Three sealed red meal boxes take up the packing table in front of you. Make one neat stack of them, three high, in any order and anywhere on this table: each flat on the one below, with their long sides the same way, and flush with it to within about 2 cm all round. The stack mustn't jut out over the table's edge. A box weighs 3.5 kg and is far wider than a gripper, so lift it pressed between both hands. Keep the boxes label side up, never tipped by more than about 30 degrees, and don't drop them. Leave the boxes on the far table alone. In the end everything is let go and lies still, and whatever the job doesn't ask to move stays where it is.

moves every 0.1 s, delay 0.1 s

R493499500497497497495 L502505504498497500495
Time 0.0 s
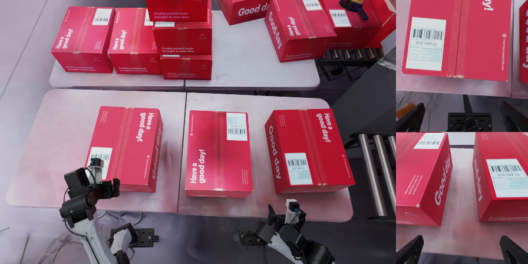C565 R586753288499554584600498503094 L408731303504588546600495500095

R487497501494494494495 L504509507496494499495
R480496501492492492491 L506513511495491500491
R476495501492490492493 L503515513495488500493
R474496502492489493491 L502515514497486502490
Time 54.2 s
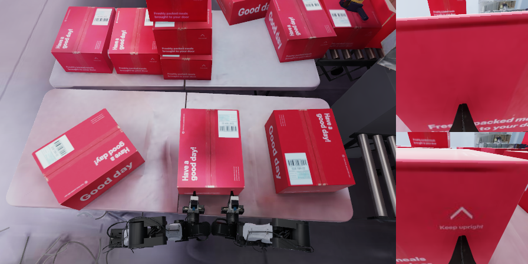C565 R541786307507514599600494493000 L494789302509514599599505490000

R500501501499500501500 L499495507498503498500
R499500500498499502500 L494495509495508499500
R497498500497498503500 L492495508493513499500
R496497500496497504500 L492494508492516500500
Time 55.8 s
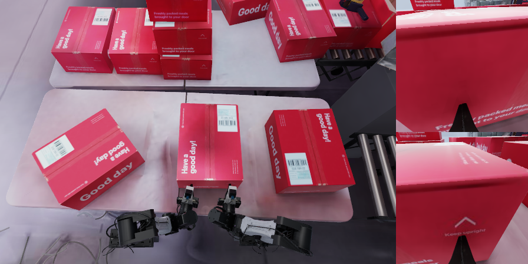C565 R539784316515523596599498486000 L490788311524523594597504475000

R479498521494495506500 L494497525500497499500
R477497522494494507500 L494497525499497499500
R476496523495493507500 L494497525
R500500500500500500500 L500500500500500500500
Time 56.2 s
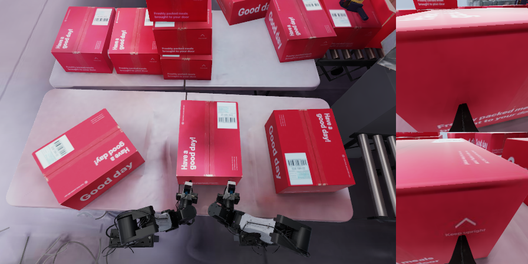C565 R538784320515526595599497485000 L489788315522523595597503477000

R500500500 L500500500
R501501496 L500500497
R502502498
R501502498
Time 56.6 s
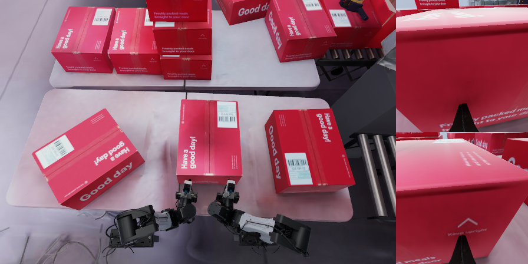C565 R538783321516526595599497484000 L488788316521524595597503478000

R501503498
R501503498
R500503498 L502500499
R500503498 L502499499
R500503498 L502499499
R500503498
R501501501
R501498505
R501497506500499501500
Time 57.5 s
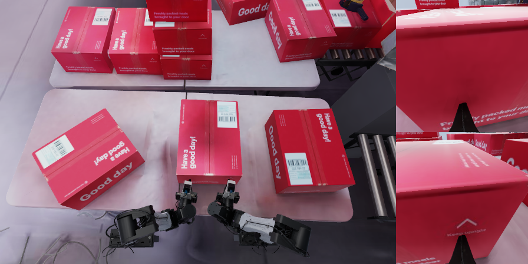C565 R538783321516526595599498484000 L488788316521524595597503478000

R500496506
R499496507500499502500
R499494508501499503500
R499494511501500504500
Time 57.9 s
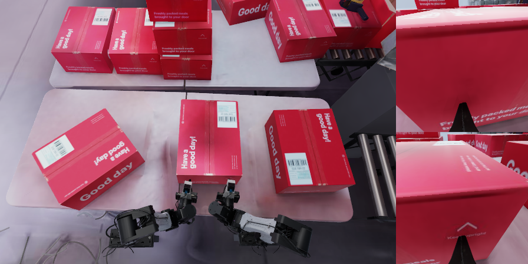C565 R538782321516525595599496485000 L488788316521524595597503478000

R498494513501501505500
R498494516502502506500
R498494518502502507500
R497494520502502507500
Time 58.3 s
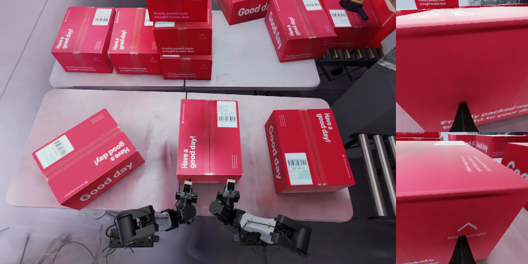C565 R538782322516525595599495485000 L488788316521524595597503478000

R500500500500500500500
hold
R500500498
hold
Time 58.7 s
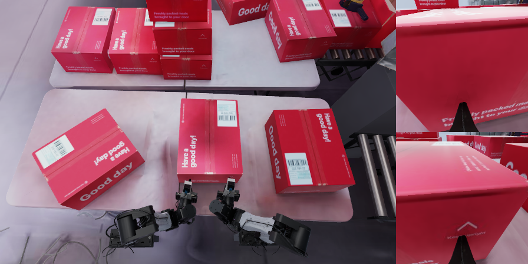C565 R539782323517525595598494483000 L488788316521524595597503478000

hold
hold
hold
R499492493500495500500 L500499490500504499500
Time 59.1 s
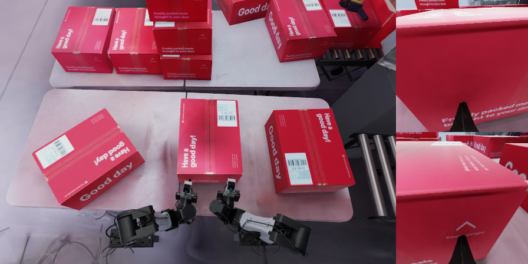C565 R539782323518525595598495483000 L488788316521524595597503478000

R499485486500491499500 L500498480500508499500
R496479481500488499500 L499499470500511499500
R495482480499487497500 L500494467500512497500
R491482484498487496500 L502491478500509496500
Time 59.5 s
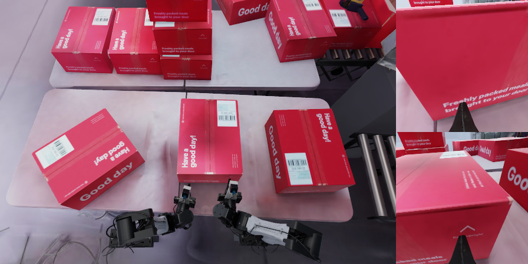C565 R538774319509522597600502491000 L487790309527525593595505471000

R487479487499487496500 L503492490500505496500
R482471491499488498500 L502494499500502497500
R477464494500488501500 L501496500
R480471497499490500500 L501496500
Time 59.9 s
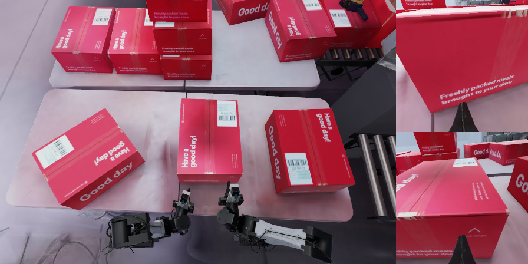C565 R534765315498521598600505501000 L487788305533524591594503465000

R483473500499491498500 L501497500
R483472502498490496500 L501497500
R485473509498491493500 L501497500
R487477516497491490500 L500497500
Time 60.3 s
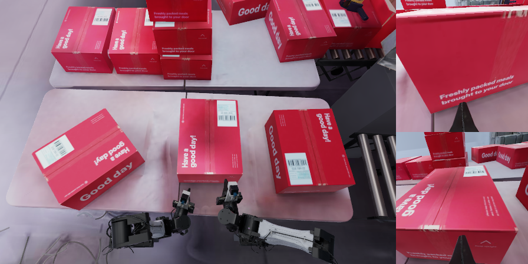C565 R530755315491520598599507508000 L487788305533524591594503465000

R493491525495492484500 L500497501
R494500529493492480500 L500497501
R495506532492491478500 L500497500
R495509533491489478500 L501497500
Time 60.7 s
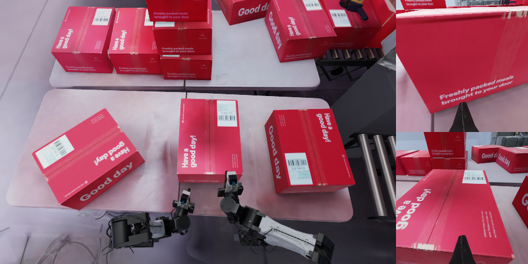C565 R531750324493525596600496508000 L487788305533524591594503465000

R498509534491489479500 L501497500
R500509535491488480500 L500497500
R503508534491487482500 L500497500
R505507534490486483500 L500497500
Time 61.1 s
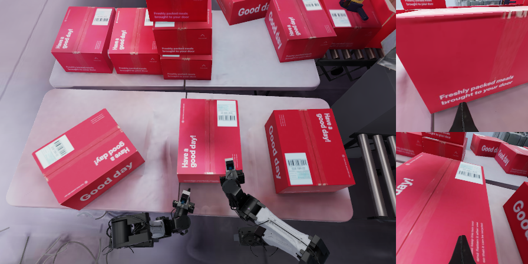C565 R535753335498536593597477511000 L487788305533524591594503465000

R508507534491486485500 L500497500
R509506534491485486500 L500497501
R513507532491485487500 L500497501
R514506532492484488500 L500497500
